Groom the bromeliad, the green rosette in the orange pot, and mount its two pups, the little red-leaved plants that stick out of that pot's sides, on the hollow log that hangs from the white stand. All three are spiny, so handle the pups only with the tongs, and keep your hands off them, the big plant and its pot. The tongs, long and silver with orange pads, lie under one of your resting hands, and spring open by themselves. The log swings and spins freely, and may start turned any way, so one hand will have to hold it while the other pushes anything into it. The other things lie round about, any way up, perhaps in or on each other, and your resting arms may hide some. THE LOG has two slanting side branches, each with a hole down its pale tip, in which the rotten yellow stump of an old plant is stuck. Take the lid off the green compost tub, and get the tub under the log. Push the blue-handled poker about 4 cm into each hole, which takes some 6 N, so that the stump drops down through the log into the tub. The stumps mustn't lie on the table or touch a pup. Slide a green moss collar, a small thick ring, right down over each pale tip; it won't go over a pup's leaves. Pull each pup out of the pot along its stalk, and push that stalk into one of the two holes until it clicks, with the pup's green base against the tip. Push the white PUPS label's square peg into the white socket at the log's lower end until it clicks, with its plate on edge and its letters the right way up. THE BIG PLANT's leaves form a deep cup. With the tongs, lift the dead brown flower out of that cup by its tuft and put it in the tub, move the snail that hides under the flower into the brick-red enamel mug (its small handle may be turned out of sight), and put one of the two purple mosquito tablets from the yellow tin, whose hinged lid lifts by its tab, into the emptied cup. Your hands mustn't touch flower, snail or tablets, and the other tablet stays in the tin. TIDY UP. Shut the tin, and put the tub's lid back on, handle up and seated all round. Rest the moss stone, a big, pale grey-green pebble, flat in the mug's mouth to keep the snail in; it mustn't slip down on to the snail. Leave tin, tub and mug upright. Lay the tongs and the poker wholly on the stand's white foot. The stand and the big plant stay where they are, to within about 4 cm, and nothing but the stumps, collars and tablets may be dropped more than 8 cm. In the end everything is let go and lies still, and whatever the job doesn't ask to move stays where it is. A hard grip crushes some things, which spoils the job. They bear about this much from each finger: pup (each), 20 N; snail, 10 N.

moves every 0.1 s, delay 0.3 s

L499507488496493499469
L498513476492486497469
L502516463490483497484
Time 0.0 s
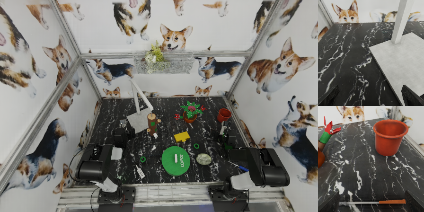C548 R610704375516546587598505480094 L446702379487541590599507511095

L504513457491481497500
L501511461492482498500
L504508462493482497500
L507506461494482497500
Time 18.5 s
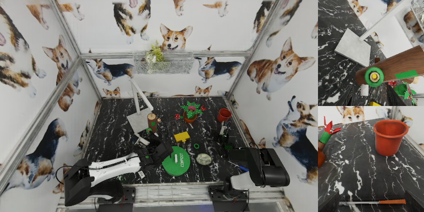C548 R610704375516546587598505480094 L490672348477534591558430541050

L526509482481517510500
L526511481480518511500
L525512480480518512500
L524511479480518512500
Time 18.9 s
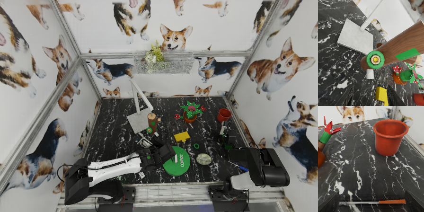C548 R610704375516546587598505480094 L496674344487546588568440542050

L524511479480518512500
L524510479480519511500
L523511479480519511500
L523510478480519511500
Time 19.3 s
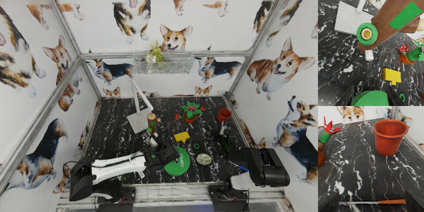C548 R610704375516546587598505480094 L504678339496561579580455539050

L523510477480519511500
L523510477480519511500
L522510477480519512500
L522509477480518512500
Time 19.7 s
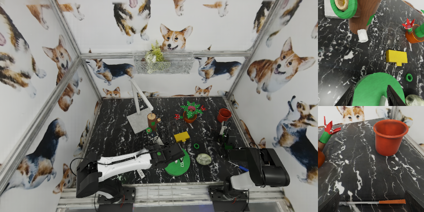C548 R610704375516546587598505480094 L512682335502575567590470531050

L522508477480518511500
L520507478482517510500
L512505482486513508500
L510503484488511507500
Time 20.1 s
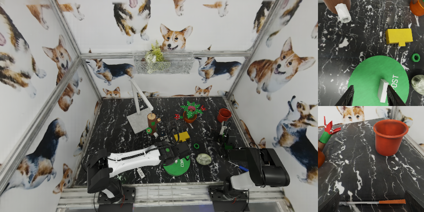C548 R610704375516546587598505480094 L520686330504586551597484519050

L509502486490509506500
L511501489491508505500
L509501490492507505500
L505499491494505504500
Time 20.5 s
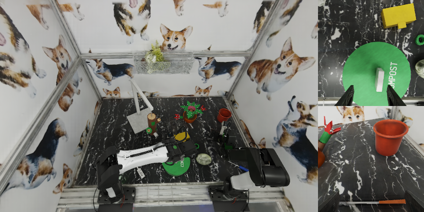C548 R610704375516546587598505480094 L526688326503592538599493508050

L504499492495504503500
L505498492495504503500
L507499493495504503500
L508500493495504503500
